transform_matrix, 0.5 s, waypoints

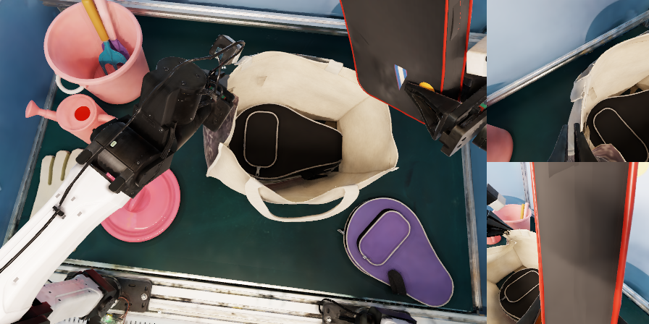R 386 -219 427, 71 63 -32, 70 -70 16, 41. L 427 73 300, 80 -32 -51, -47 -86 -19, 8. Camera 150 7 803, 25 2 -97, 11 -99 1
right matrix: 0.124 0.697 0.707 0.386 0.337 -0.699 0.630 -0.219 0.933 0.160 -0.321 0.427; gripper: 0.041
left matrix: 0.379 -0.467 0.799 0.427 -0.392 -0.863 -0.318 0.073 0.838 -0.193 -0.510 0.300; gripper: 0.008

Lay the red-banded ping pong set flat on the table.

right matrix: -0.108 0.480 0.871 0.420 0.459 -0.753 0.472 -0.271 0.882 0.451 -0.139 0.453; gripper: 0.000
left matrix: 0.408 -0.456 0.791 0.424 -0.393 -0.869 -0.299 0.076 0.824 -0.189 -0.534 0.294; gripper: 0.000
